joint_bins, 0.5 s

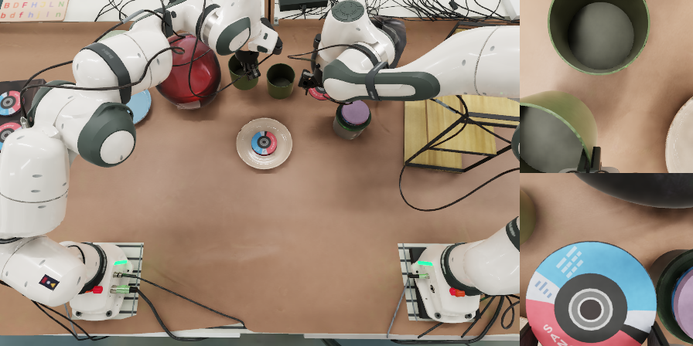R joints 14 23 23 -107 -15 130 59, 523 -159 166, 4 -1 -100, -24 -97 0, 88. L joints -28 48 -13 -66 11 115 22, 615 71 145, 1 -2 -100, -90 -44 0, 5. Camera -37 23 1038, 32 1 -95, 0 -100 -2

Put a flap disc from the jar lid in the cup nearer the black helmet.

128 128 128 128 128 128 128 204 126 142 129 141 129 129 128 1
